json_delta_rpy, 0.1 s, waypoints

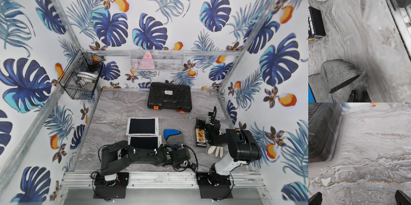R 390 -330 55, 88 -2 -47, -10 -99 -13, 91. L 109 -116 71, 26 -49 -83, -83 32 -45, 9. Camera -104 64 905, 62 -1 -79, 0 -100 1

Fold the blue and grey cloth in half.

{"right": {"position": {"x": 0.1, "y": 0.0, "z": 0.1}}, "left": {"position": {"x": 14.9, "y": 0.8, "z": 62.6}, "rotation": {"roll": -5.3, "pitch": 18.8, "yaw": 2.2}, "grip": 0.04}}
